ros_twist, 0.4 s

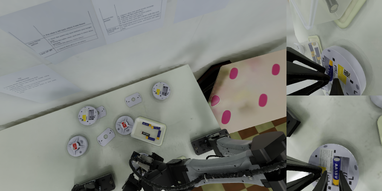R 29 48 61, 18 50 -85, 68 -69 -26, 20. L 9 75 56, 48 -57 -67, -41 53 -74, 0. Camera 155 -6 746, 26 -8 -96, -34 -94 -1

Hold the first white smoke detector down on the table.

right_twist: {linear: {x: 0.006, y: 0.015, z: 0.047}, angular: {x: -0.31, y: 0.36, z: 0.01}}
right_gripper: {position: 0.020}
left_twist: {linear: {x: 0.000, y: 0.031, z: -0.040}, angular: {x: 0.19, y: 0.03, z: -0.05}}
left_gripper: {position: 0.000}
